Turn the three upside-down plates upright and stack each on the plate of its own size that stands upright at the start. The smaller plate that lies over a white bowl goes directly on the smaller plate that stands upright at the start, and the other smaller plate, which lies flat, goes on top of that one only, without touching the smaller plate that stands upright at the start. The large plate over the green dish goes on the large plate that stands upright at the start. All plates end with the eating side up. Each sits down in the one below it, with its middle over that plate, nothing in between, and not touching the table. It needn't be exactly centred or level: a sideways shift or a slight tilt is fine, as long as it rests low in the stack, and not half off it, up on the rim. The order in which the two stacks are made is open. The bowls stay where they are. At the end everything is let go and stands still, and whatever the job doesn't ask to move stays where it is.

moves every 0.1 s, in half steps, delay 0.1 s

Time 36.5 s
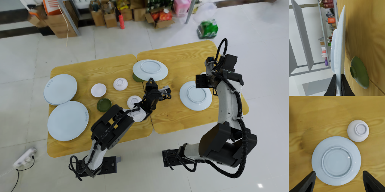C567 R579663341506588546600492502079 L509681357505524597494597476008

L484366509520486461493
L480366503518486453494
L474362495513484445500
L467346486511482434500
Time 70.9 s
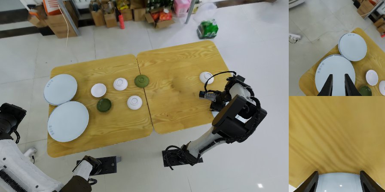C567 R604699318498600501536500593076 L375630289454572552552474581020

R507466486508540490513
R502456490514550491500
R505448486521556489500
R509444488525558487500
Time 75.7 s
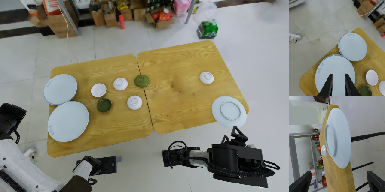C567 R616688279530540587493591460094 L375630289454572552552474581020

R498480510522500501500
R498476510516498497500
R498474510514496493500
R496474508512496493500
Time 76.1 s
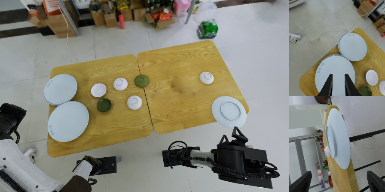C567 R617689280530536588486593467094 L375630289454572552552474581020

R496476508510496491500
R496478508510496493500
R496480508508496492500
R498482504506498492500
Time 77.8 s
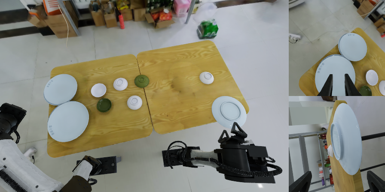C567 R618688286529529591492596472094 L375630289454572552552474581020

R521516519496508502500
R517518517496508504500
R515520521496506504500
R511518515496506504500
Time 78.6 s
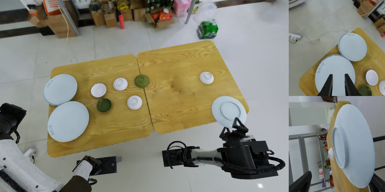C567 R621688292529529591491596472094 L375630289454572552552474581020

R513514515496506500500
R514512509496506500500
R512512505496506500500
R512512503496504498500
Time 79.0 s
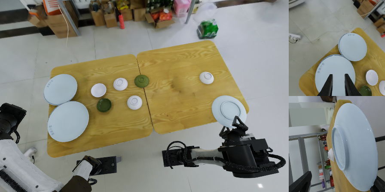C567 R621688294530530591490595472094 L375630289454572552552474581020

R510512502496504498500
R510512502496504498500
R510510500
R508508498
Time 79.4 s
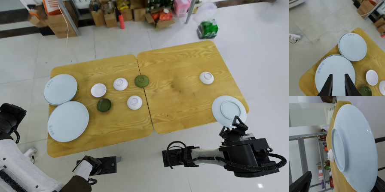C567 R622689294530530590491595471094 L375630289454572552552474581020

R506504498
R504502500
hold
hold
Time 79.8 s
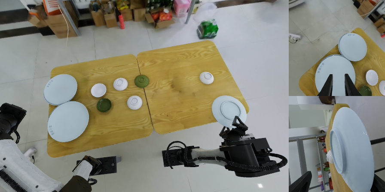C567 R623690294532531590490595470094 L375630289454572552552474581020

hold
hold
R500476496510500496460
R498452494520500493460
R500434500526498491460
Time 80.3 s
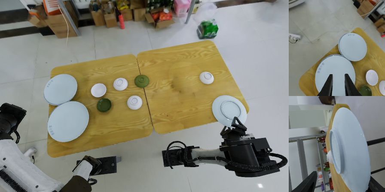C567 R623689294532531590490595471065 L375630289454572552552474581020

R496424506531496487460
R497428512529494487460
R495436514527494487475
R493452514521494489492
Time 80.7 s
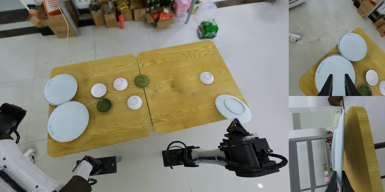C567 R625681295534518592494598483007 L375630289454572552552474581020

R489472511516496497495
R488484509510498500500
R488490507506498500500
R486488505
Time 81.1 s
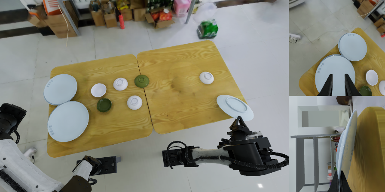C567 R626676297534510593498600490003 L375630289454572552552474581020

R486482501
R484456503495490488498
R482430505489482473498
R477410511486474459498
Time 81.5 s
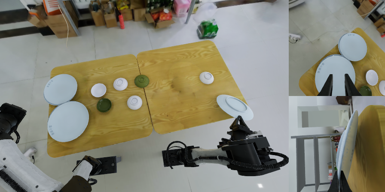C567 R625674297534511594497599489003 L375630289454572552552474581020

R477400517484468449498
R469406524485464445498
R456416530485462447498
R444422537487460447498
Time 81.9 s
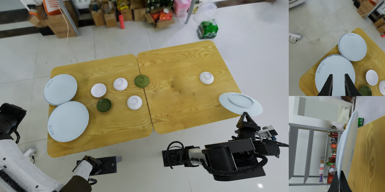C567 R624662299526513596519596481003 L375630289454572552552474581020

R440422539491460445498
R434418543493458442498
R430416545495458440498
R424414548497458438498
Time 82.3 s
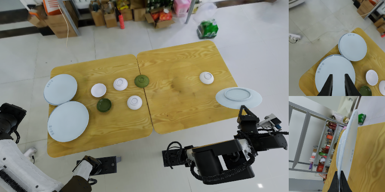C567 R618656305516517597538590478003 L375630289454572552552474581020

R419416550501460438498
R438432533504470450498
R442436531504474450498
R442434535507476448498
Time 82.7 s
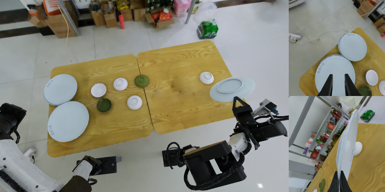C567 R607650314500519598561578485003 L375630289454572552552474581020

R446430533506478450498
R436424537511474448498
R436422537513474447498
R438428537513476449498
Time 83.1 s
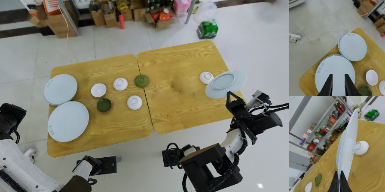C567 R599647320492522597573568490003 L375630289454572552552474581020

R432428539515476449498
R430428539517476447498
R432426537517478449498
R428426538519478449498
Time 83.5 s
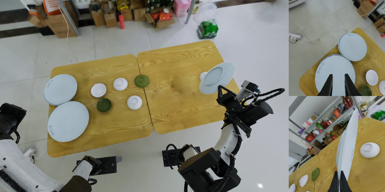C567 R587646327483525595582557500003 L375630289454572552552474581020

R428424538523480449498
R426424538525480447498
R451426526524486457498
R453422526526486457498
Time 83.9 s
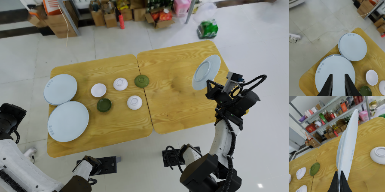C567 R575646334475528593589544511003 L375630289454572552552474581020

R448420529528486455498
R432418537530482451498
R440418529530482459498
R445420527532484462498
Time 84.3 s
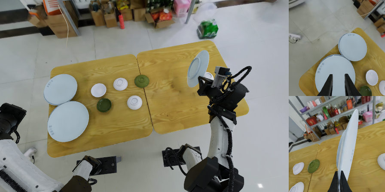C567 R566646338471530591592534518003 L375630289454572552552474581020

R446420529532486462498
R434422537534486460498
R444422533534486464498
R446426533534486466498
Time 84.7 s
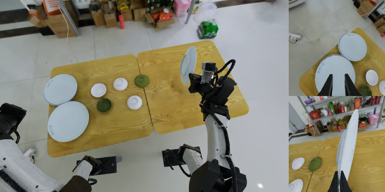C567 R553645342465533588593521530003 L375630289454572552552474581020

R448426537536488466498
R438422543538486464498
R444418535540486470498
R446414535541488472498
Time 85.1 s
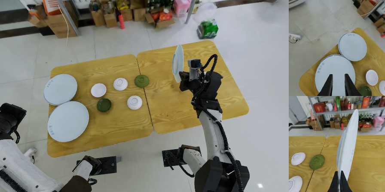C567 R541647345460536584592511539003 L375630289454572552552474581020

R444412537543488472498
R430410545546486470498
R442406541545488476498
R444402539549488476498
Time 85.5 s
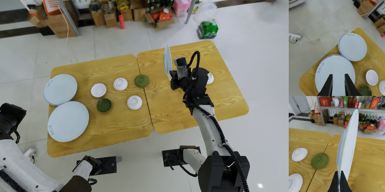C567 R530649347456540580588501547003 L375630289454572552552474581020

R442400541551488478498
R428398546553486477498
R438394543551486482498
R438394541551488484498
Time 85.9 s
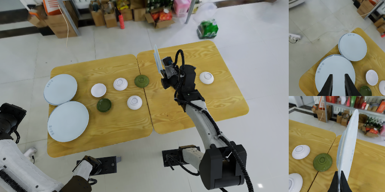C567 R519651350453543577583490555003 L375630289454572552552474581020

R438392541553488485498
R424394542553486485498
R434396539551488488498
R434396537553488491498
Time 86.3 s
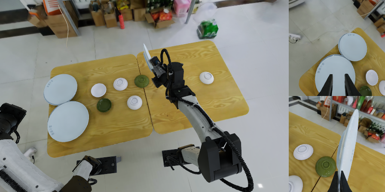C567 R508652352450544575576480562003 L375630289454572552552474581020

R430396537553488491498
R422394540553486491498
R432392539550488494498
R440390535550488498498
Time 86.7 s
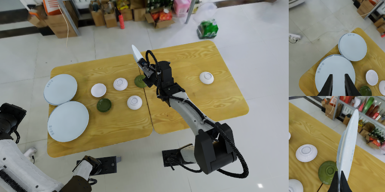C567 R496654353448546572567470568003 L375630289454572552552474581020

R450390534550492500498
R454392534548494502498
R456392532546494504498
R462390532546494506498
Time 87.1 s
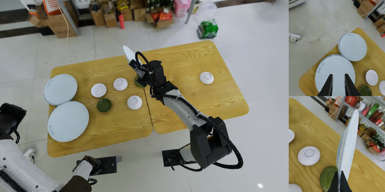C567 R489655353446546570561464571003 L375630289454572552552474581020

R468388532544496508498
R472388533544498510498
R472388533544498510498
R470390531542496510498
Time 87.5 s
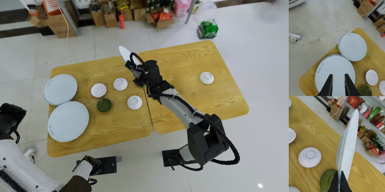C567 R485655353445547569557460572003 L375630289454572552552474581020

R470390531542496510498
R474390531541498512498
R483390529539500514498
R487390529537500516498
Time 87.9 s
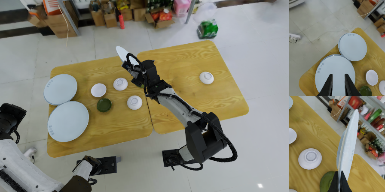C567 R482656353444547569554457573003 L375630289454572552552474581020

R489388529537500516498
R489388529537500516498
R489390529537500516498
R491398528535500516498
